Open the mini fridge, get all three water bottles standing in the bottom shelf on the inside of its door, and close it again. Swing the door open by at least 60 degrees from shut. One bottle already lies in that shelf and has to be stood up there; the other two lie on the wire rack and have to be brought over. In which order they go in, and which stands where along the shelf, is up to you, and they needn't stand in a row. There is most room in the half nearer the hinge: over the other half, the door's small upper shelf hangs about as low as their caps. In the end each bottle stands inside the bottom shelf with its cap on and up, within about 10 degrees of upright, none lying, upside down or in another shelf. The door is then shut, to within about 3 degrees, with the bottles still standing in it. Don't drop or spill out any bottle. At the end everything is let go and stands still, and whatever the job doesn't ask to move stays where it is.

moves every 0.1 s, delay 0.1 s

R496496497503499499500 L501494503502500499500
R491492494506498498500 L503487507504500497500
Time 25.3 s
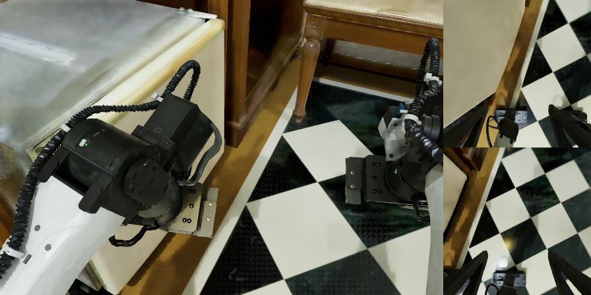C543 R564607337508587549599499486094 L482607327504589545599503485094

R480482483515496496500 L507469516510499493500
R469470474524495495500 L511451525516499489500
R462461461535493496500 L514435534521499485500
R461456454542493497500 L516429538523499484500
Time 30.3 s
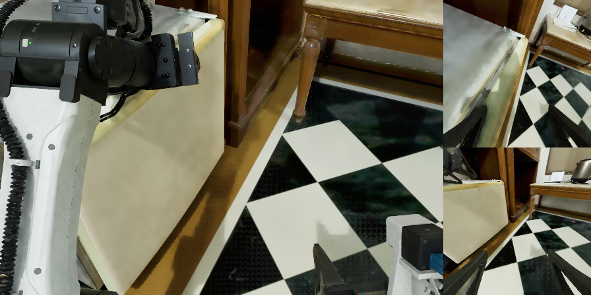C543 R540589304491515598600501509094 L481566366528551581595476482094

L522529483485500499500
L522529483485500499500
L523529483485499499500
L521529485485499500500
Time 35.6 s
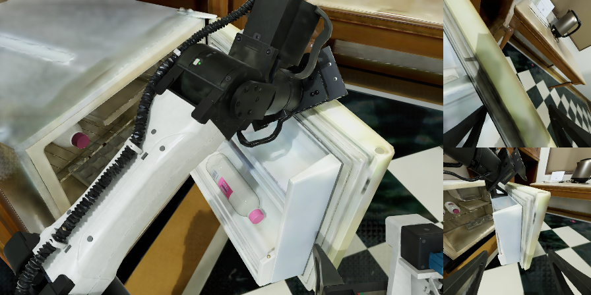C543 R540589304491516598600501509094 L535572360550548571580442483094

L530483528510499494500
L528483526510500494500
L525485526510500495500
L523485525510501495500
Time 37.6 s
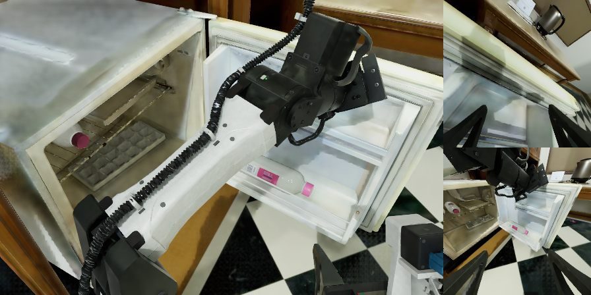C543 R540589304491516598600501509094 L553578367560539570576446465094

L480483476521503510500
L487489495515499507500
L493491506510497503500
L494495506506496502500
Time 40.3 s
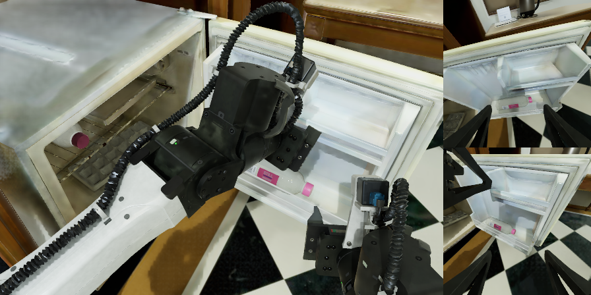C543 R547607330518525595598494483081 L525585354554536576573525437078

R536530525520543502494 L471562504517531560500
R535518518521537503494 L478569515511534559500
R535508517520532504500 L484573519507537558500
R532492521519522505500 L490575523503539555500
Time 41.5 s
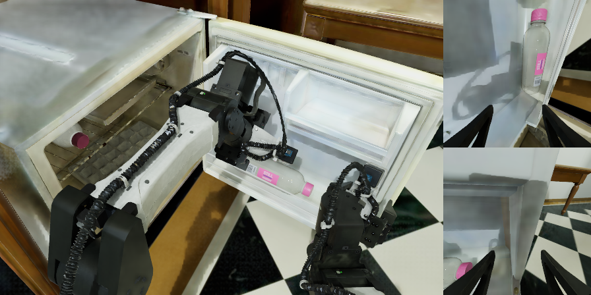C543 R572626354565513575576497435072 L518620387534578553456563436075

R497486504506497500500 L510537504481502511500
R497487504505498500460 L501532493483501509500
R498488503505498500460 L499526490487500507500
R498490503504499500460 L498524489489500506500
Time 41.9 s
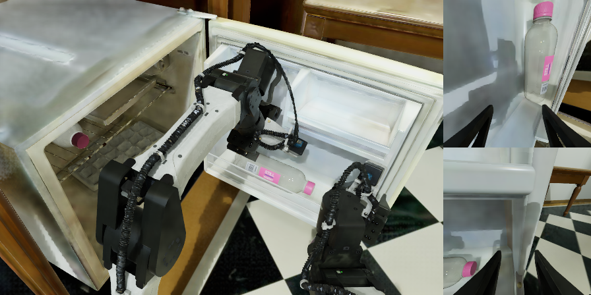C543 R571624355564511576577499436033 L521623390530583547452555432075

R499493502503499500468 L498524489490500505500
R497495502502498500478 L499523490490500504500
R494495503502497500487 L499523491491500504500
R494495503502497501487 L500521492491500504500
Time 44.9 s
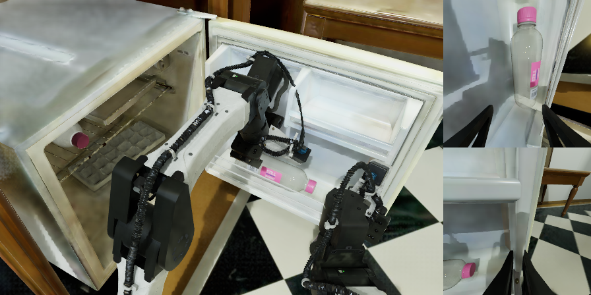C543 R573624355565510575575499434015 L522629388525588539451547427075

L506535508492499505500
L506534506492499504500
L505532505493499503500
L506531507494499503500
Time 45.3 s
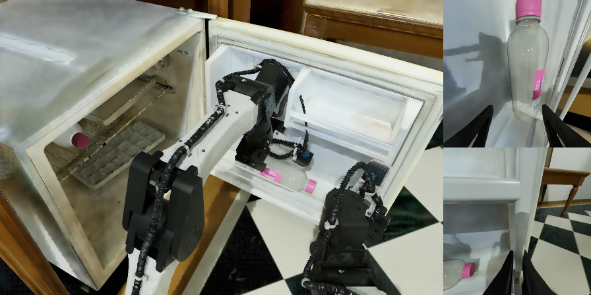C543 R573624355565510575575499434015 L524635391522591536450542424075

L506532507495500503492
L507532509496500502492
L507530510497500502493
L508530511
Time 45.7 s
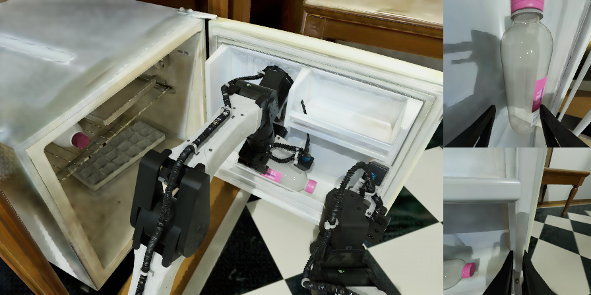C543 R573624355565510575575499434015 L525640391521592533450539423066

L507528511
L507523510
L506519509
L505517508
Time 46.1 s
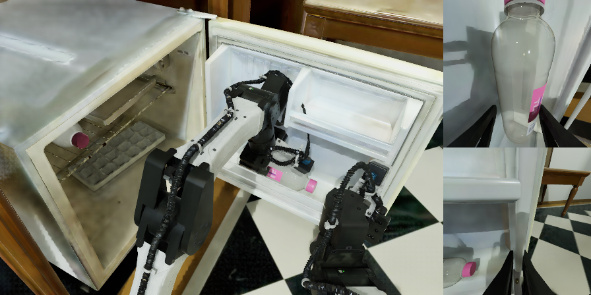C543 R573624355565510575575499434015 L526643392520593532449538422064

L505517508
L505517507
L504515506
L502510503
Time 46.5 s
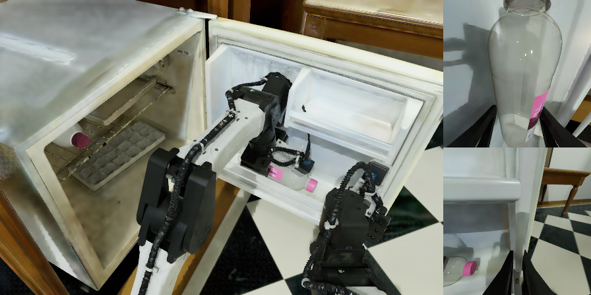C543 R573624355565510575575499434015 L527645394520592532450538422064

L500506499
L499503498
L498503497
L498502497
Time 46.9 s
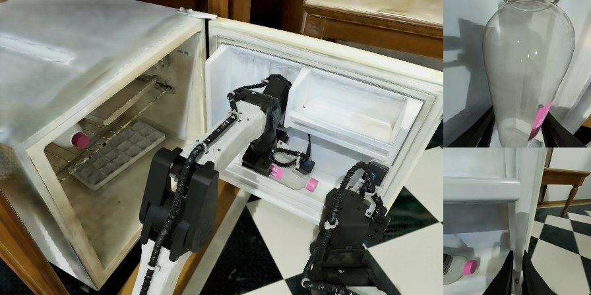C543 R573624355565510575575499434015 L528647395520592533450539423064

L498502497
L498502497
L498502497
L498502497
L499502497
L499501498
L499501498
L499501498
L499501498
L499501498
L499501498
L499501498
L499501498
L499501498
L499501498
L499501498500500500460
L499501498500500500460
L500501500500500500460
L500500500500500500460
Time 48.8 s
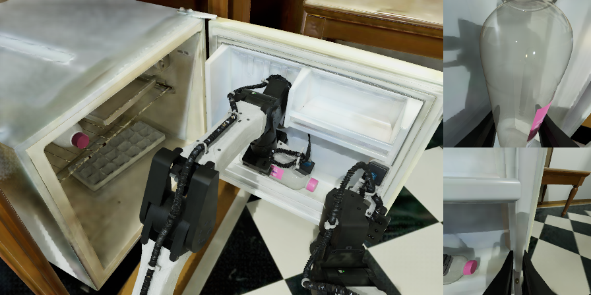C543 R573624355565510575575499434015 L528647395520593532450538422054

L500500500500500500460
L500500499500500500460
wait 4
L498493501502500499490
L495486501503501498490
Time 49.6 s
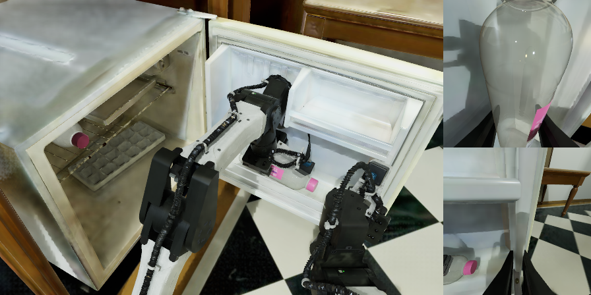C543 R573624355565510575575499434015 L528647395520592532449538423054

L491473503506502496490
L487460504508503494490
L486448503513506489490
L484436505518508484490
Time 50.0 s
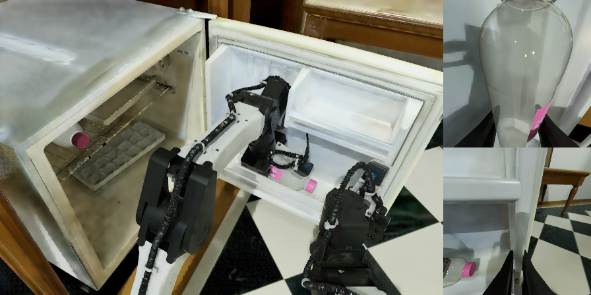C543 R573624355565510575575499434015 L527647394522592533449539423054

L482430503522512479490
L481428501524514476490
L489435503523513478490
L497442504521512481490
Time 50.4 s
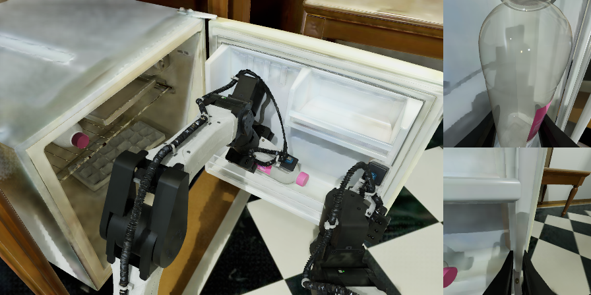C543 R573624355565510575575499434015 L520639393538583540452555432054

L503451506517509485490
L506454507515506488490
L505456508513504490490
L504456508512503491490
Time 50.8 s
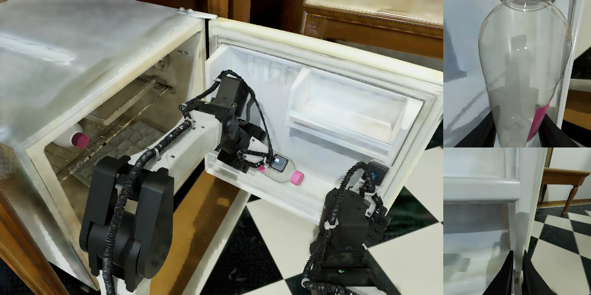C543 R573624355565510575575499434015 L519637392547578541453562437054

L504456508512503491490
L504456508512503491490
L504457508512503492490
L505458508512502493490
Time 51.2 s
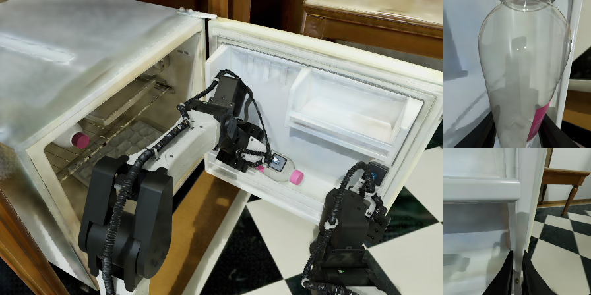C543 R573624355565510575575499434015 L519637392548577541453562437054

L507462507512502494490
L507470508510502495490
L506479509508501497490
L505488509505500498490
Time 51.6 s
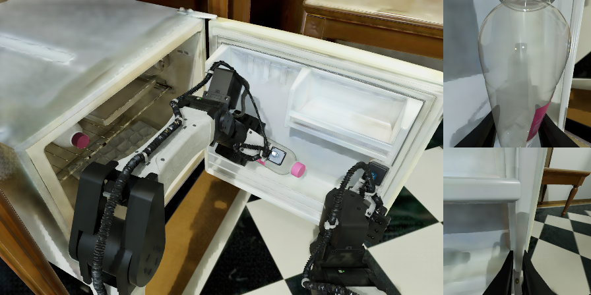C543 R573624355565510575575499434015 L519629392553572545455568442054

L503495507503500499490
L502500504
L501503502
L501504502
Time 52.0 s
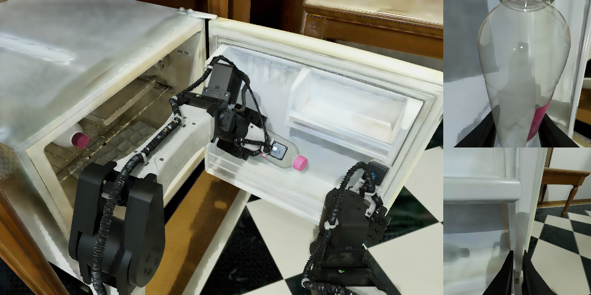C543 R573624355565510575575499434015 L520626394554569548456572446054

L500504501
L500504501
L500504501
L500504501
L500504501
L500504501
L500504501
L499500500502501496490
L498497499504502491490
L495492496508504482490
L491486490511505476490
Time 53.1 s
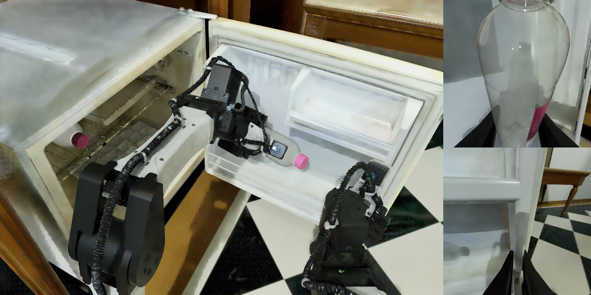C543 R573624355565510575575499434015 L521627395558565548459575448054

L490474486512505469490
L495460487514505464490
L499457486512506460490
L500460484509506459490
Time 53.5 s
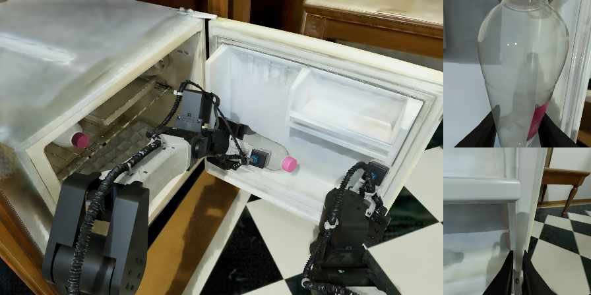C543 R573624355565510575575499434015 L515629393573546550479585452054

L499466483506506461490
L498468483505505463490
L497466484503504464490
L496468486501502464490
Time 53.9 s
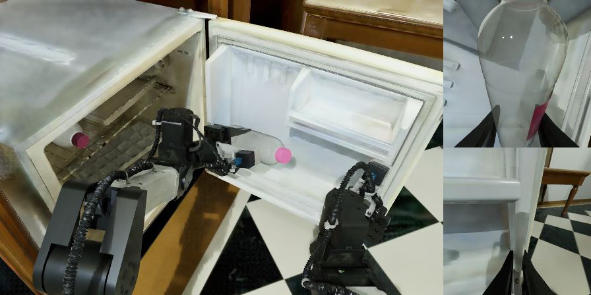C543 R573624355565510575575499434015 L515625390585516549510588453054

L496475491495500464490
L496485496489497464490
L497493500483494464490
L497496501479491464490
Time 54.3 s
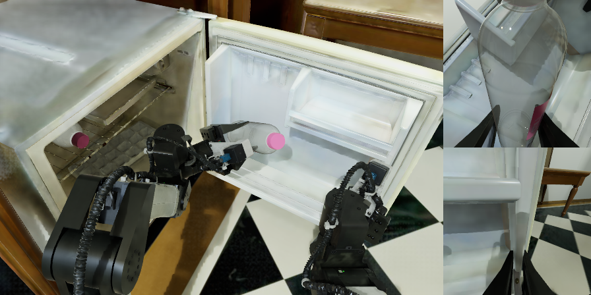C543 R573624355565510575575499434015 L515619387588490546536578449054

L499500505477486465490
L500506508474483467490
L498512513472480468490
L494517516470477469490
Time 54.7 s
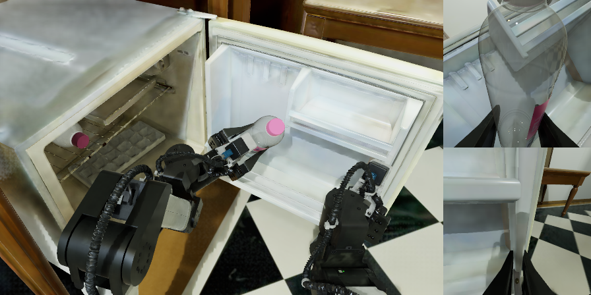C543 R573624355565510575575499434015 L521618384582478552555554436054

L491521518470476469490
L491523518469475470490
L493528515469477477490
L492533512468479484490
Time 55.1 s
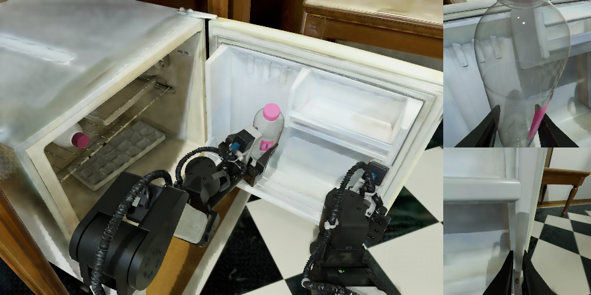C543 R573624355565510575575499434015 L525621386568475569573521435053

L491539509469482495490
L487538507472485502490
L483527504480487504490
L482519502486489504490
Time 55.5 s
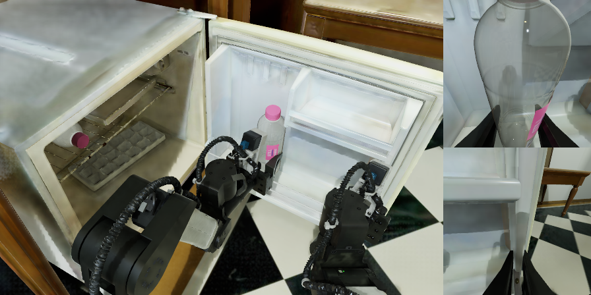C543 R573624355565510575575499434015 L528631387561495579579501439053

L485516502490490503490
L486514502492491502490
L487512502493491501519
L487512502494491501519
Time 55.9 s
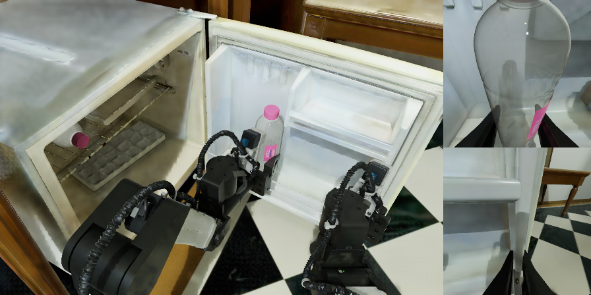C543 R573624355565510575575499434015 L527632387560501580580500440055

L487512502494491501516
L488516501494492502500
L490521501493493503500
L492524500492495503500
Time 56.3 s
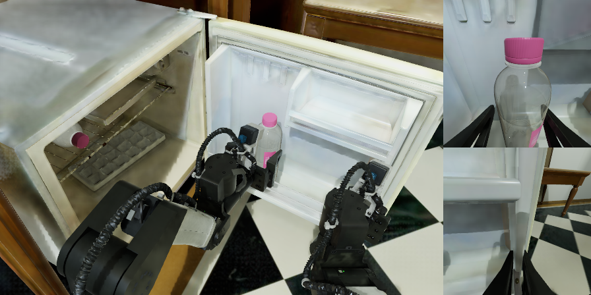C543 R573624355565510575575499434015 L525629388556498583583499444071

L494524499492497503500
L495522499493498503500
L497511500494499504500
L498501501495499504500
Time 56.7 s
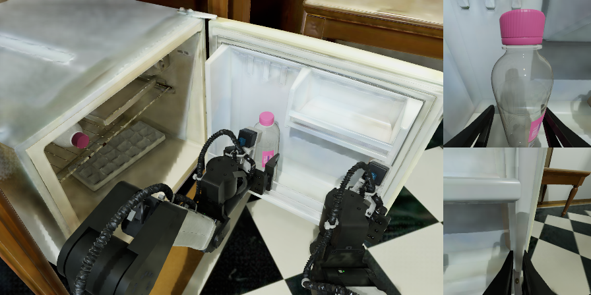C543 R573624355565510575575499434015 L524632387554502584584498446071

L499489502496499506500
L500480504496500507500
L501476506498500506500
L502475506500500505500
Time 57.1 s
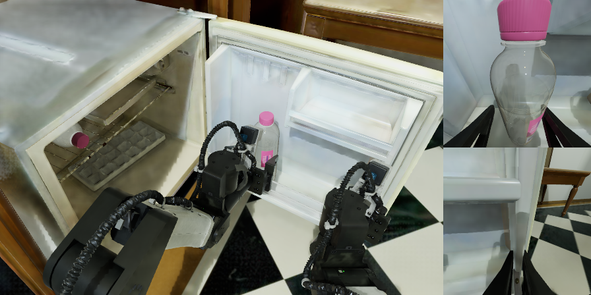C543 R573624355565510575575499434015 L524632387553511584585498447071

L502482504501501503500
L502488504501501503500
L502488504503501502500
L502488504503501501500
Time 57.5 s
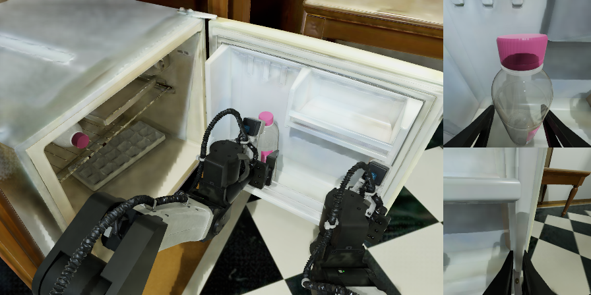C543 R573624355565510575575499434015 L524629387552515584585499447071

L502487504504501501500
L502487504504501501500
L502487503504501500500
L502489502504501499500
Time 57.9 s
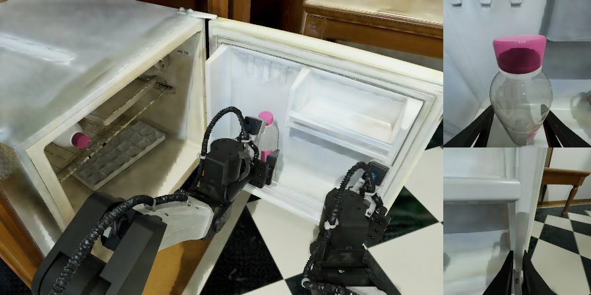C543 R573624355565510575575499434015 L524629387552516584585500447071

L501492501503501499500
L501494500
L502494500
L502494500
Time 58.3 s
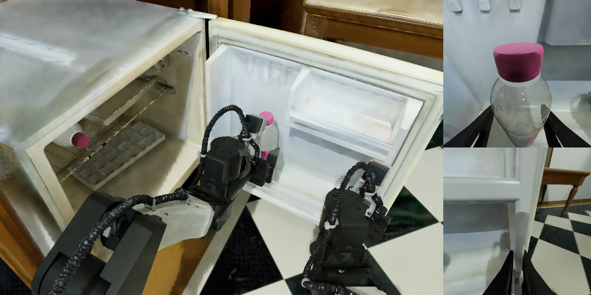C543 R573624355565510575575499434015 L524628388553515584585501447071

L502494500
L501495500
L501496500
L500498500
hold
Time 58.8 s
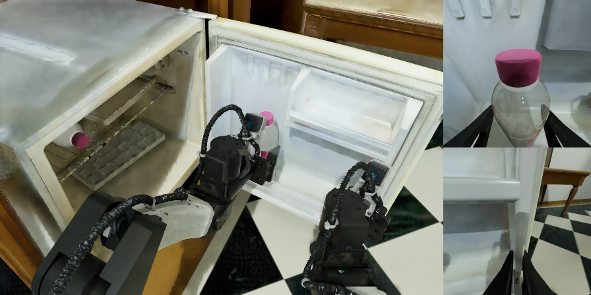C543 R573624355565510575575499434015 L524626388553513584585501447071

hold
hold
hold
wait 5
L500501499499500500460
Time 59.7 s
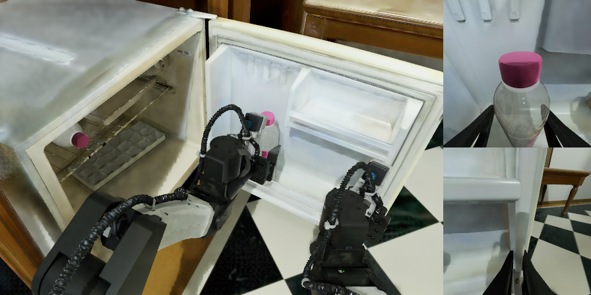C543 R573624355565510575575499434015 L524626388553512584584501446071

L500501500499500500460
L499502500499499500460
L499502500499499500460
L499502500499499500460
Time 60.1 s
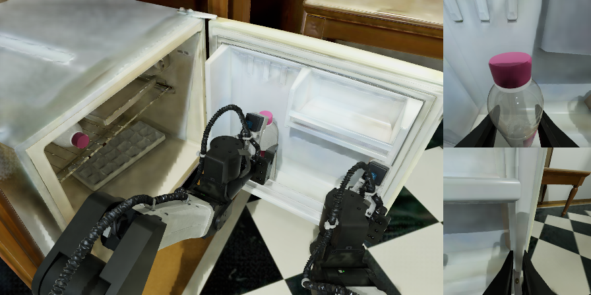C543 R573624355565510575575499434015 L525626388554512583584501445054

L499502500499499501460
L499502500
L498502501
L498502501
L498502501
L499501500
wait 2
L499502501
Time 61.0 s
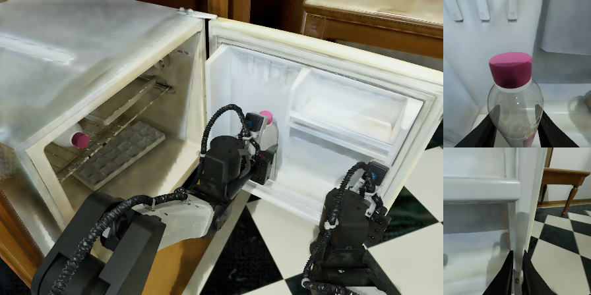C543 R573624355565510575575499434015 L525626387554513583584501446054

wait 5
L498499497504500498490
L496497493509500496490
L494494486516500493490
L493490480522500490490
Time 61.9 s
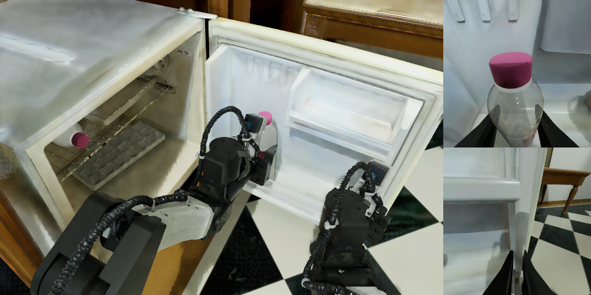C543 R573624355565510575575499434015 L524626387554510584584501446054

L493486478525500488490
L493484478526500488490
L505484478522500490490
L516483476517501492490
